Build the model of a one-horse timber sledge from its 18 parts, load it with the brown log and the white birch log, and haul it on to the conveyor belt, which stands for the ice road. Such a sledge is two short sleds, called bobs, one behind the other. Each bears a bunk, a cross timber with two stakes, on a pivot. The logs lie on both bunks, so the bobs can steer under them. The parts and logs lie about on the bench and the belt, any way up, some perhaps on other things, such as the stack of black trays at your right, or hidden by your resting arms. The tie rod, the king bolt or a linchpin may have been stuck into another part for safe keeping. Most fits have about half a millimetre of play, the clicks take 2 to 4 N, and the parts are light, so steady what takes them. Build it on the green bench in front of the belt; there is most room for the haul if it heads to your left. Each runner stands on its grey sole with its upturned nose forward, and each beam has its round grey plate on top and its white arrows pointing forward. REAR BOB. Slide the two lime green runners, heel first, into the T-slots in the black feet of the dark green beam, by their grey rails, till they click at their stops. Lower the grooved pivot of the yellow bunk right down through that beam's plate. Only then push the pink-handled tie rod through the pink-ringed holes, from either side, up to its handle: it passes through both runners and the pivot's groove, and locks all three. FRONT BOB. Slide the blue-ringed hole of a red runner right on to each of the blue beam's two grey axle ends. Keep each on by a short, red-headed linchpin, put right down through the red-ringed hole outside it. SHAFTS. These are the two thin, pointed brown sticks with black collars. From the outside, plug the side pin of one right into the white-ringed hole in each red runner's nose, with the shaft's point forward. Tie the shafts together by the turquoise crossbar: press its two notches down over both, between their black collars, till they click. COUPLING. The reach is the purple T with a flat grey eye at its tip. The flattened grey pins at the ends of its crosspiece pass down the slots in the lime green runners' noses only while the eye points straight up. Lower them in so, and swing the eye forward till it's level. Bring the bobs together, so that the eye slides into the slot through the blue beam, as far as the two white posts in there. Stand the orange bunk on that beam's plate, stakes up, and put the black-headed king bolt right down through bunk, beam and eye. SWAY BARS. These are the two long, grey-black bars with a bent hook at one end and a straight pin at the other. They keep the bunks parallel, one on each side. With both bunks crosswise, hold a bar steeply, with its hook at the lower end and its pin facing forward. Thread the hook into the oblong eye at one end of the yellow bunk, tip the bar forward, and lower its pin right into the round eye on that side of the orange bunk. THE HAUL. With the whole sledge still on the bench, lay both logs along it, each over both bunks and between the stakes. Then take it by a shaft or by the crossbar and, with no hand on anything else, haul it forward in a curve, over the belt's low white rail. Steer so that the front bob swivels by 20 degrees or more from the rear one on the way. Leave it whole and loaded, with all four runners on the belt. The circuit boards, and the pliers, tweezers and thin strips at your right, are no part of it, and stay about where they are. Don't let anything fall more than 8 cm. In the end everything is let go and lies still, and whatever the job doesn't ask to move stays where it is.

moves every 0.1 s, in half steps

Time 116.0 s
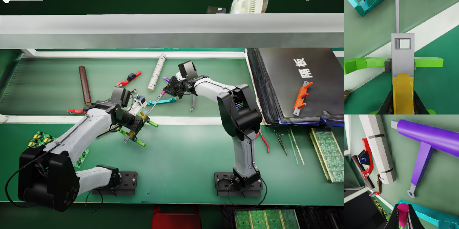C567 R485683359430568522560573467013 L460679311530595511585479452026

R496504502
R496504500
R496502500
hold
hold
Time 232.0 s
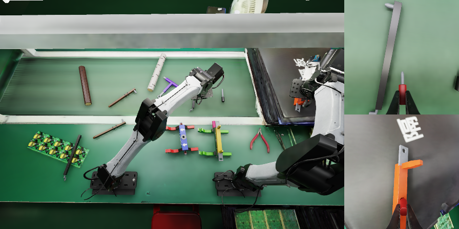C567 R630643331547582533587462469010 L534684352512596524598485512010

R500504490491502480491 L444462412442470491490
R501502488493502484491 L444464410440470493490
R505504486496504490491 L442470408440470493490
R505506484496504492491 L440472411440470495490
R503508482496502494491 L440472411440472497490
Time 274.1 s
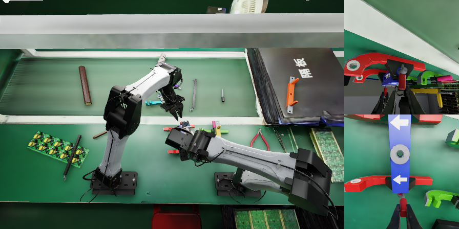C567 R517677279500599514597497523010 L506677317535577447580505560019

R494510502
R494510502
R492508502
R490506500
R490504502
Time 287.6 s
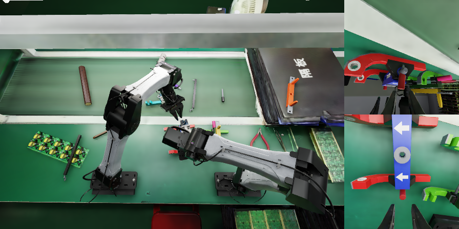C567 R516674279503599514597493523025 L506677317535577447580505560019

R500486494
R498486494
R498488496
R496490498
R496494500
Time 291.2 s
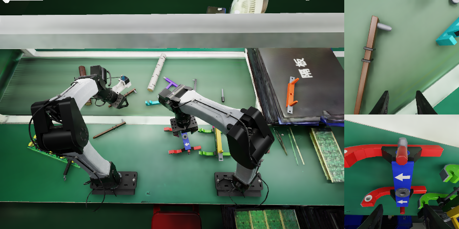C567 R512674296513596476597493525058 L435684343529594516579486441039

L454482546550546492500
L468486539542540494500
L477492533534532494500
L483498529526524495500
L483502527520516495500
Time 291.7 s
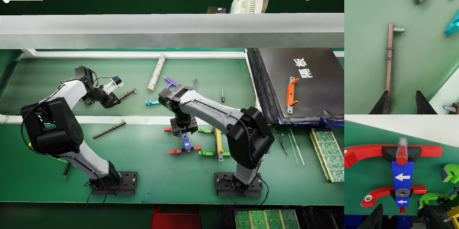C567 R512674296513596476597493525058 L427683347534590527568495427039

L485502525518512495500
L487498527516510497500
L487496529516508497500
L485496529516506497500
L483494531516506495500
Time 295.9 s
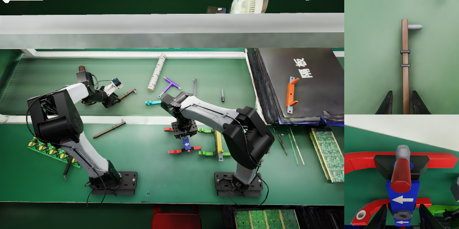C567 R513683296511597478597495525047 L424693354539586533564501423029

R500510498 L502506494
R500508498 L498504498
hold
hold
hold
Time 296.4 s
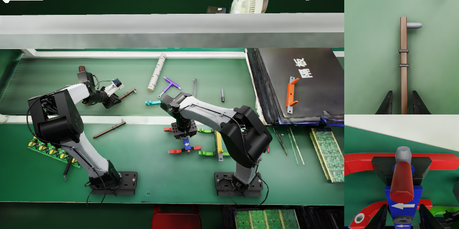C567 R513685295512597477597494525047 L424693353538586533564501424029

hold
hold
R500500500500500500460 L500500498500500500471
R500500500500500500460 L500500498500500500471
R500500500500500500475 L500500498500500500490
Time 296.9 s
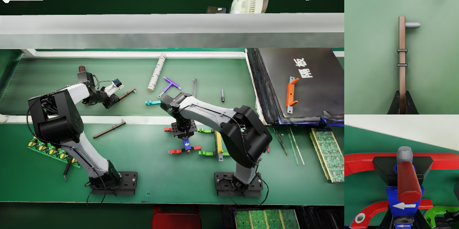C567 R513685295512597477597494525026 L424693353538587533565501424008

R500500500500500500476 L500500500500500500492
R500500500500500500476 L500500500500500500492
L500500500500500500492
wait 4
L511474487498504496492
L523448475496508494492
L540432460498516494492
L558420451504522492492
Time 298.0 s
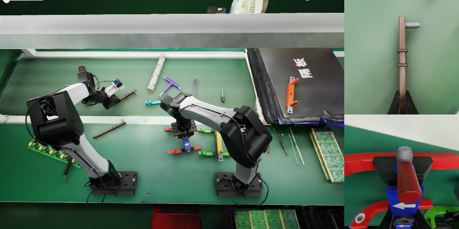C567 R513685295512597477597494525026 L427690350539587530563498422008

L564420449508526492492
L572432445508528490492
L574440447510530490492
L568446451510528490492
L572458453512528489492
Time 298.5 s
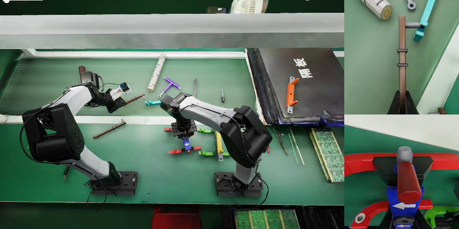C567 R513685295512597477597494525026 L439681340546585526550500413008

L576470451513530487492
L572478455514528489492
L568490461514526489492
L567500467516524489492
L565508469515524487492
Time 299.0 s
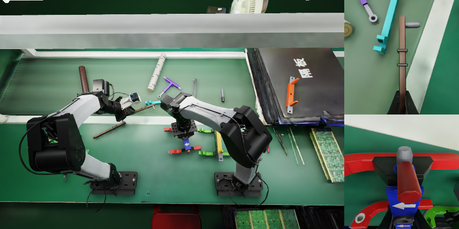C567 R513685295512597477597494525026 L452684328552584518536498407008

L563514465513522487492
L555510470512520489492
L549506472512518489492
L541502480510516490492
L534496488510512490492
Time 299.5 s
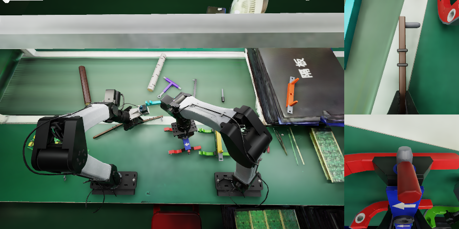C567 R513685295512597477597494525026 L461691319556582511525496403008

L526488491510510490492
L521486487510508492492
L519484485508506492492
L519482487508506492492
L518484489506506492492
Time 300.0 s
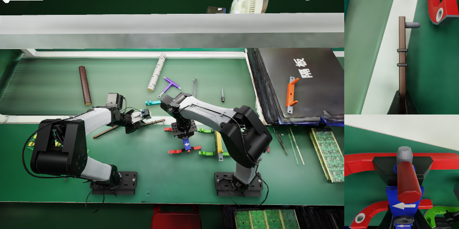C567 R513685295512597477597494525026 L463692315556582511522497403008

L517484487504506492492
L517486485504506492492
L517486483502506492492
L515486485502504492492
L514486489502504492492
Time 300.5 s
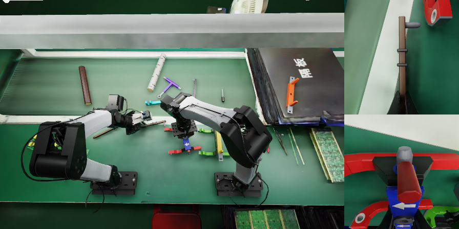C567 R513685295512597477597494525026 L464692314557582511521499402008

L512486491500502492492
L512486493500502492492
L512486493500502492492
L512486493500502492492
L510488496500502494492
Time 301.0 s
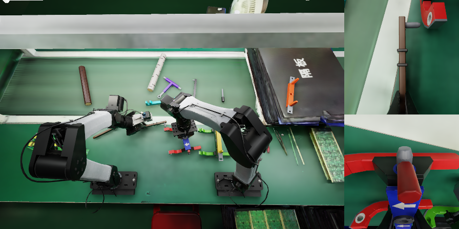C567 R513685295512597477597494525026 L465691313558581511520499402008

L506490498
L502492500
L500496502
hold
hold
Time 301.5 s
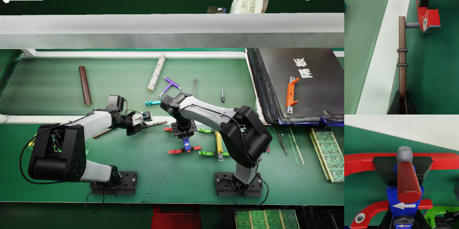C567 R513685295512597477597494525026 L465690312560580510519498402008

L498500504
L498498504
L498498504
L498498504
L498498504
L500498504
L500498504
L500498502
L500498498500498500492
L500498494
L501500488
L501502488
L501506486
L501508486
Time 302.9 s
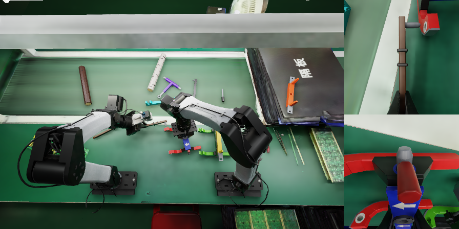C567 R513685295512597477597494525026 L465689313560579512520500402008

L501510486
L501510486
L499508488
L500504496
hold
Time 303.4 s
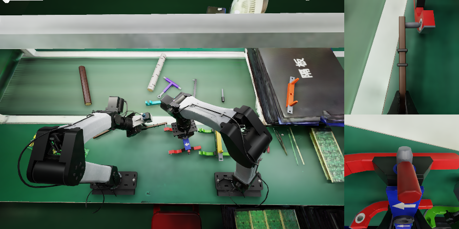C567 R513685295512597477597494525026 L465690311560580510520497402008

hold
hold
L500502500500498504492
L500504500500498508492
L498504502500498508492
L496504504500498508492
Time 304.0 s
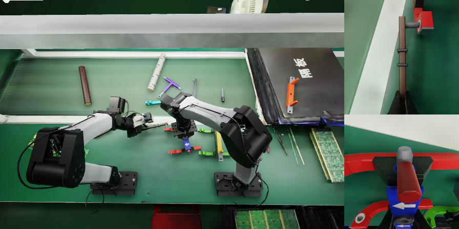C567 R513685295512597477597494525026 L466690310559580510520497402008

L494504504500498506492
L494504504
L494504504
L494504504
L496502504
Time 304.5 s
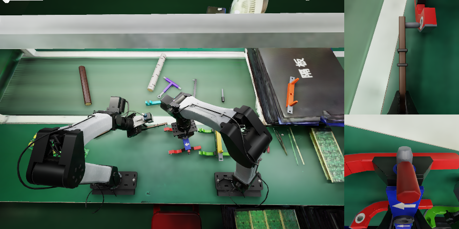C567 R513685295512597477597494525026 L466690310557582510521497402008

hold
hold
hold
hold
L502498502
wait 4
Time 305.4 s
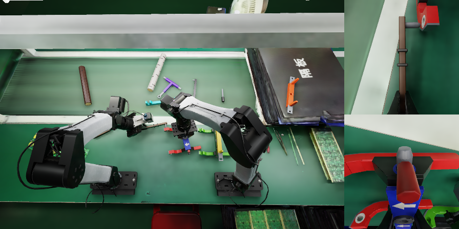C567 R513685295512597477597494525026 L465691311556582511521498402008

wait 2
L504502498
L506506496500500500492
L506506492
L504506490
L499504488
L495502486
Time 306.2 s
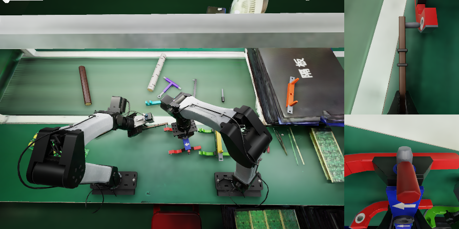C567 R513685295512597477597494525026 L466691311556582511520499402008

L496500490
L496496492
L496498490
L498498490
L499500486
L501502482
L499502482
L499502486
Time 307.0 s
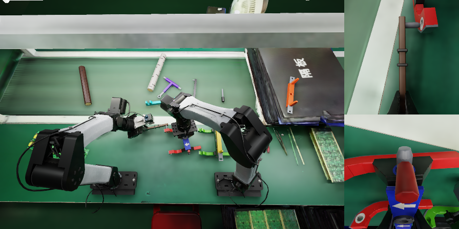C567 R513685295512597477597494525026 L466691309556582510520498402008

L498502490
L498502490
L498502490
L498502492
L498502494
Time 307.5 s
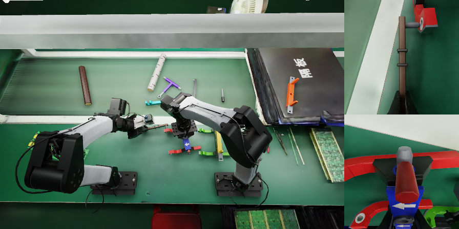C567 R513685295512597477597494525026 L466691309556582511521499402008

L498502496
L500502496
hold
L500502496
hold
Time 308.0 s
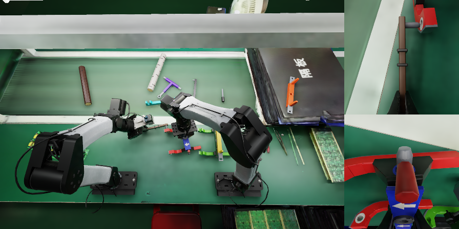C567 R513685295512597477597494525026 L466691309556582512522499402008

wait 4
L496502494498494500492
L494502492498486500492
L494502494498488500492
L496500498498492500492
hold
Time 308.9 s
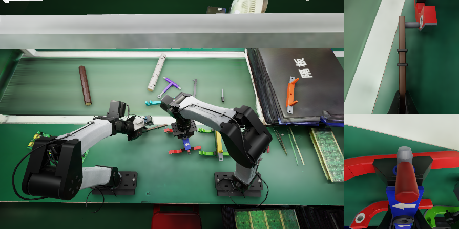C567 R513685295512597477597494525026 L466691308556582514526499403008

hold
hold
hold
hold
hold
L498500504
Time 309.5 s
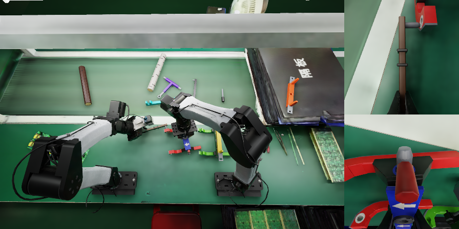C567 R513685295512597477597494525026 L466691307556582514526498404008

L498500504
L498500504
L498500504
L498504502502498494492
L500508500501500488492
L500504498501500488492
L502496500503500488492
L504494502506502492492
L504494502506504492492
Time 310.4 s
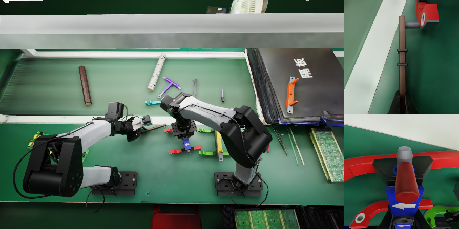C567 R513685295512597477597494525026 L465692307558580514529496404008

L504494500506504494492
L504496500506504494492
L504496502506504494492
L504496502506504496492
L504496502504504496492
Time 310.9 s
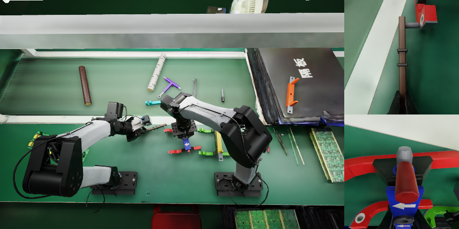C567 R513685295512597477597494525026 L465691307559579514528496404008

L504496502
L504496502
hold
hold
hold
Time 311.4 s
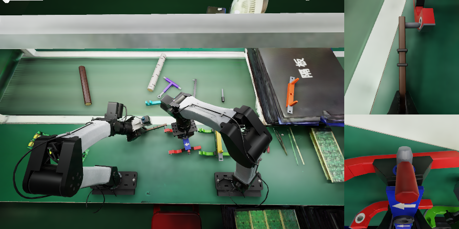C567 R513685295512597477597494525026 L466691307560578515526497404008

hold
L502502502500498500492
L504504504502500502492
L504504504
L502504502
L500504500
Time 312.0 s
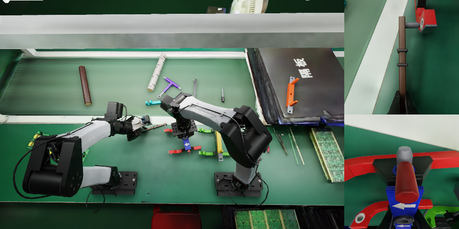C567 R513685295512597477597494525026 L466691308561578516526499404008

L500504498
L500504498
L500504498
L500504500
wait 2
L498504500
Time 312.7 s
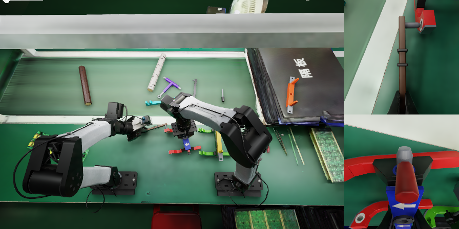C567 R513685295512597477597494525026 L466691308561578516526499404008

L498504500
L498504500
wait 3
L498504498500500498492
L500504496502498494492
L500504494500500494492
L503504488
